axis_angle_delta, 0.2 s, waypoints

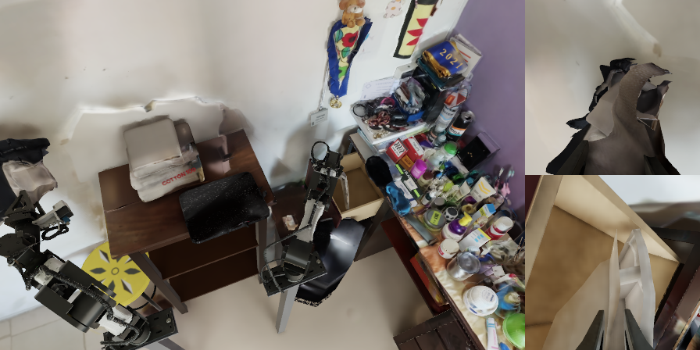R 446 -697 231, 32 -54 -78, 38 -68 63, 18. L 393 409 804, 99 -10 12, 11 -4 -99, 42. Camera -297 -27 1678, 50 -20 -84, -36 -93 0

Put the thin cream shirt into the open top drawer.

right position: -0.9 -1.3 0.5; rotation: -0.49 0.05 -0.87 3.6; gripper: 0.0
left position: 0.0 0.0 0.1; rotation: 0.75 0.01 0.66 0.1; gripper: 0.0
